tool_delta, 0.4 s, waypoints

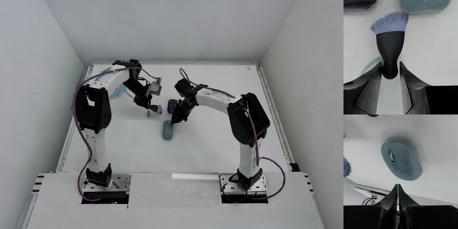R 2 785 395, -42 91 -1, 80 37 -48, 0. L -119 756 479, 60 78 -19, -18 -11 -98, 25. Camera 856, 0 87 49, 100 0 0

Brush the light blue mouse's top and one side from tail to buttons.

R501502502500500501500 L499500502499500500475
